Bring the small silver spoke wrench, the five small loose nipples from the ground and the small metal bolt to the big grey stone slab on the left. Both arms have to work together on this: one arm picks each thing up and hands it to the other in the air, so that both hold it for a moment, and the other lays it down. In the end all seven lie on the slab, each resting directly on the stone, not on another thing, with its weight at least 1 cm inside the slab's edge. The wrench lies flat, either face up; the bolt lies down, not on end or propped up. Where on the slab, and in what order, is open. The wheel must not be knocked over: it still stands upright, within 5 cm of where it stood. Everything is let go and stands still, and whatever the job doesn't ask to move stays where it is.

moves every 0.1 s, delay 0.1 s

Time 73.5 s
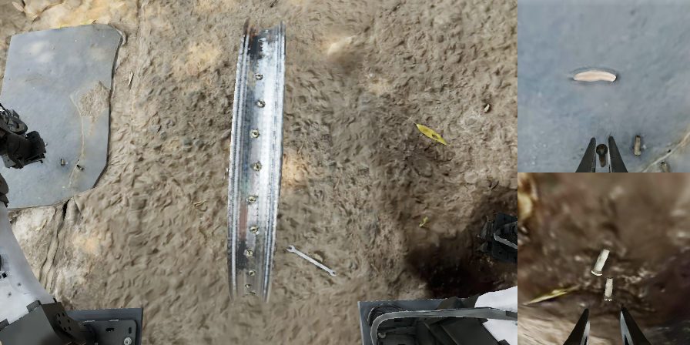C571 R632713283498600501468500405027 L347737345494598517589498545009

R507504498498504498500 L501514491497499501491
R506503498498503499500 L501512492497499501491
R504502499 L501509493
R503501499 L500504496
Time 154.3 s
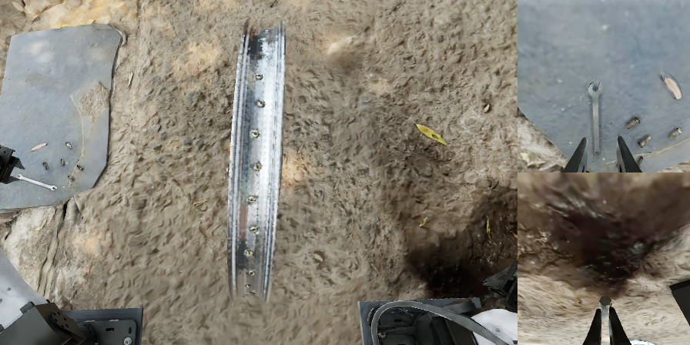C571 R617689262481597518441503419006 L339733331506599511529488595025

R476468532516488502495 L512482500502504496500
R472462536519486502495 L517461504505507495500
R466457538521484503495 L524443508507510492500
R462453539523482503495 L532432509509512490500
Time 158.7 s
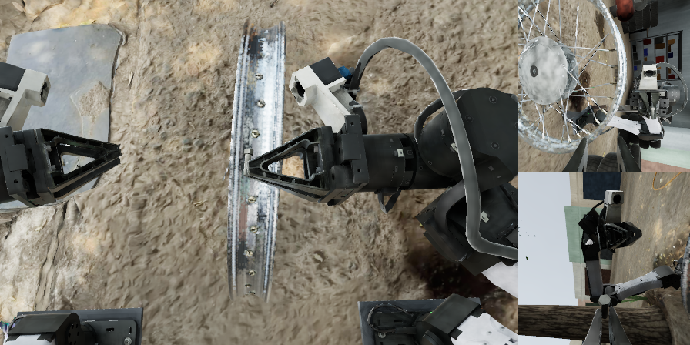C571 R495579281401493491492599510006 L462590289590529533534407488025

R485486487511491506495 L517464483506505496500
R486485486511492506495 L517467485504503495500
R486484486511493506495 L517470488504503495500
R484484485511493506495 L518471487503503495500
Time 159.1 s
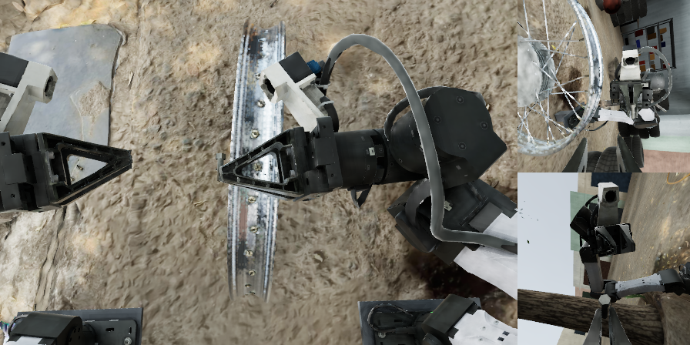C571 R489578279402490483487598517006 L468581284593523529530407478025

R486485487510494505495 L515474489502502496500
R489485488509495505495 L512476491502501496500
R492484489508496505495 L509478493502500496500
R493484490507497505495 L508480494502500496500
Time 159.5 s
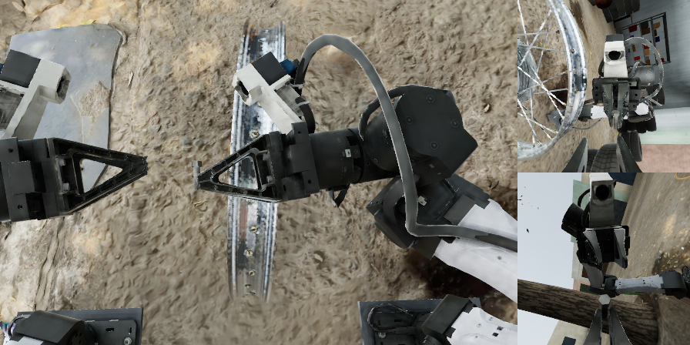C571 R484578277403488478483596522006 L473577281594520527527407476025

R493484490506497504495 L508482496502500497500
R492484491506498504495 L508484497501500497500
R492483491505498504495 L508485498502499497500
R492484492505499504495 L508484498502499497500
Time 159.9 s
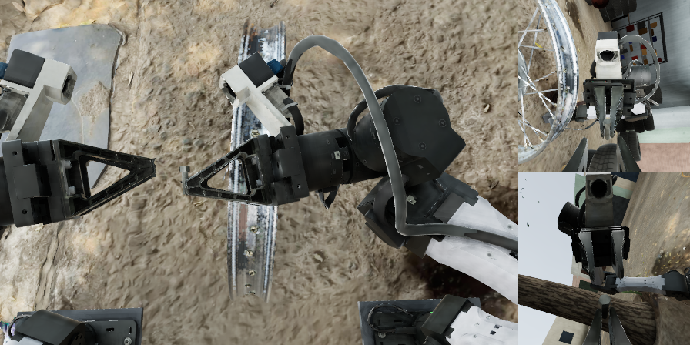C571 R481577276404488475482595524006 L476575280595518526525406475025

R493484493504500504495 L507487498501499497500
R495485494504500504495 L504488499501499497500
R497485496504500504495 L502490499
R499485497504500503495 L501491499
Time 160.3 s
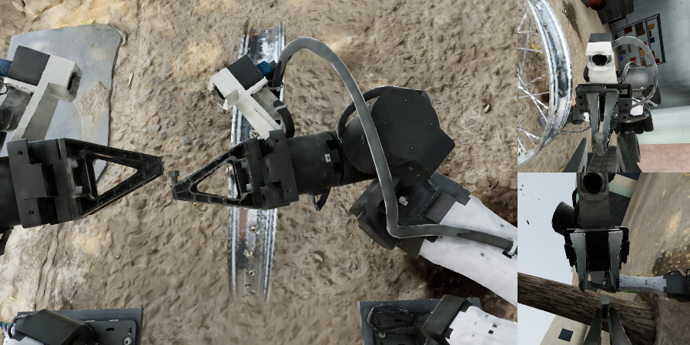C571 R480577275404488475482595524006 L477574280595517527524406475025

R500485496504500503495 L501492498
R500485495503500503495 L501492498
R500486495503500503495 L501492498
R500488496502500503495 L501493498
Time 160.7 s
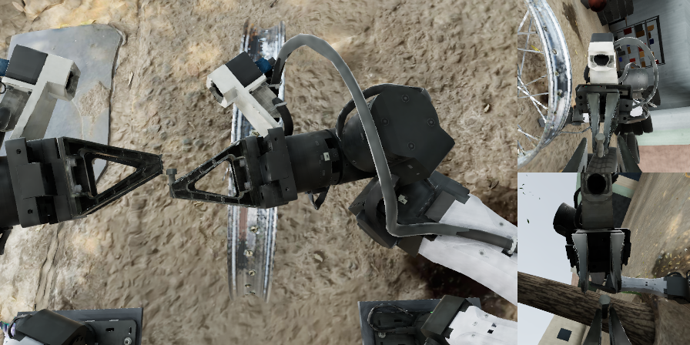C571 R480575275404487475480594526006 L477573280595517528524406476025

R501492497 L501494498
R501495498 L500495498
R501496498 L500495499
R502496498 L500495499
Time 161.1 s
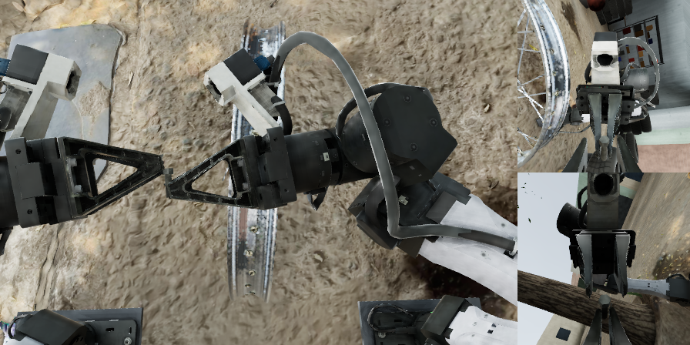C571 R479575275404486475480594527006 L477573280595516527523406476025

R502496498 L500496499
R502497498
R502497499
hold
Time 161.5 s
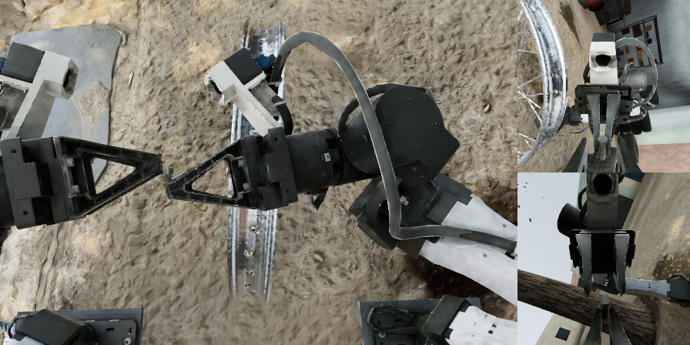C571 R480574274404485475478594528006 L477572279595516527523406475025

hold
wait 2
L503501501
L506501501
L507503501
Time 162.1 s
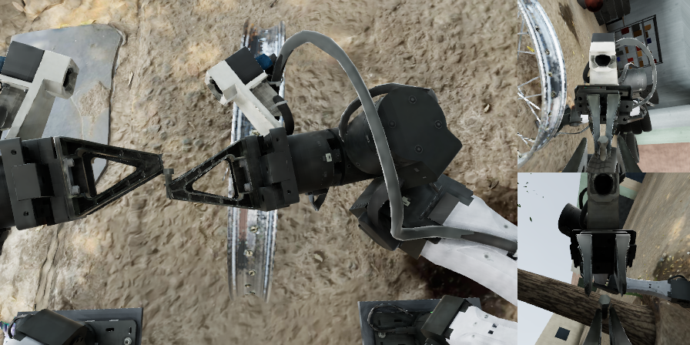C571 R480574274404485475478594528006 L479571279595515527522406473025

L508505503
L507506504
L504508505498499502500
L502508506497499502500
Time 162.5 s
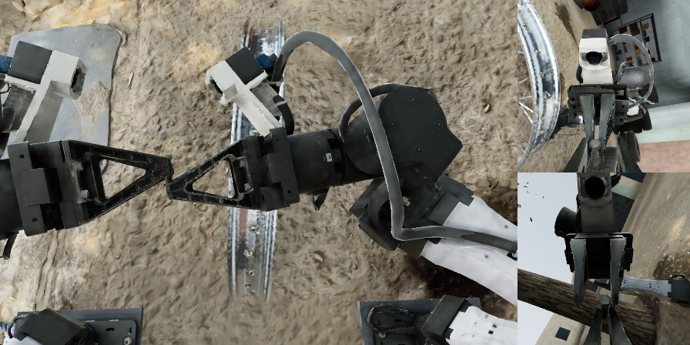C571 R480573274404485475478594528006 L480570278595514527522407472025

L501507505
L501506504
L501506503
L500505502
L500505502
L500503501
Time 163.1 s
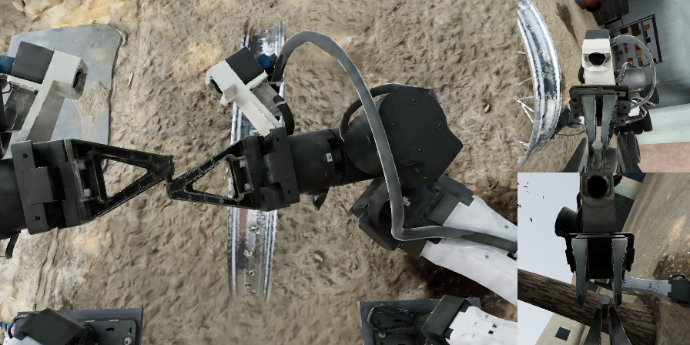C571 R480573274404485475478594528006 L480571279595515527523406473025

L500502501
hold
hold
hold
L500501500501500500475
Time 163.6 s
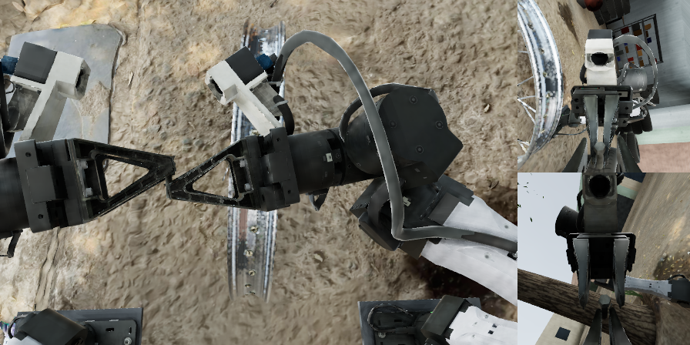C571 R480573274404485475478594528006 L480571279595515527523406473025

L500501500501500500475
R499502500 L500501500501500500491
R499502500 L500501501500500500491
R499502500 L501501501500500500491
R499502500
R499502500
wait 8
R500501500500500499525
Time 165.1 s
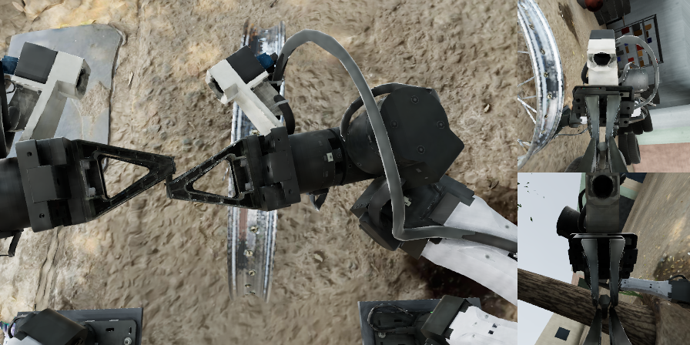C571 R480573274404485475478593528006 L480572279595515527523406473010

R500501500500500499525
R500500500501500500517
R500498499
R500498499
